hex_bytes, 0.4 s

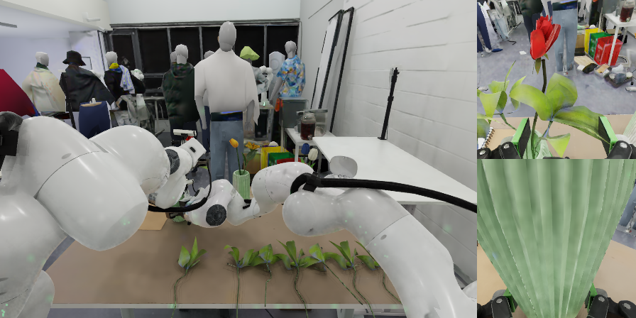R -264 562 982, -55 35 75, 81 0 59, 73. L -190 357 975, 1 35 94, 100 0 -1, 83. Camera 606, 0 33 94, 100 1 0

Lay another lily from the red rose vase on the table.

8008008008047FD8089BD7FE7FD8277FE812801A2B
